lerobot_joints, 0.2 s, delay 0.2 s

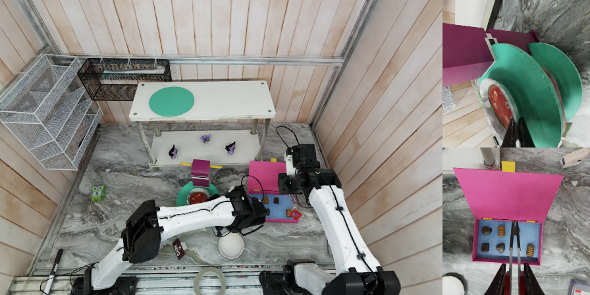R joints 1 66 60 -56 1 1, 276 -303 189, 46 -1 -89, 0 -100 1, 19. L joints -72 132 117 -93 -43 -34, 227 -28 135, 58 43 -70, -47 -52 -71, 3. Camera -118 -57 882, 63 -2 -78, -2 -100 1
{"right_j1.pos": 0.9, "right_j2.pos": 66.3, "right_j3.pos": 60.2, "right_j4.pos": -55.9, "right_j5.pos": 1.5, "right_j6.pos": 0.9, "right_grip.pos": 21, "left_j1.pos": -71.8, "left_j2.pos": 131.6, "left_j3.pos": 116.6, "left_j4.pos": -93.3, "left_j5.pos": -42.7, "left_j6.pos": -33.7, "left_grip.pos": 3}

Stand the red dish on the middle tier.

{"right_j1.pos": 0.9, "right_j2.pos": 66.3, "right_j3.pos": 60.2, "right_j4.pos": -55.9, "right_j5.pos": 1.5, "right_j6.pos": 0.9, "right_grip.pos": 14, "left_j1.pos": -72.0, "left_j2.pos": 131.7, "left_j3.pos": 115.2, "left_j4.pos": -92.5, "left_j5.pos": -43.9, "left_j6.pos": -33.8, "left_grip.pos": 0}
